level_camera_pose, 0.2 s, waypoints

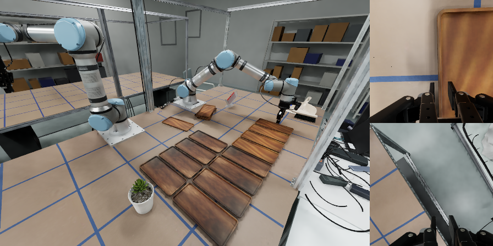R -967 243 790, -1 100 -1, -27 1 96, 22. L 729 558 1001, -1 100 0, -69 -1 -72, 22. Camera 592, 0 50 87, 100 0 0
R258561448499600499473501596022 L682640500499600500431499428022

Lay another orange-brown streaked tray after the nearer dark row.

L682637500499600500431499428022
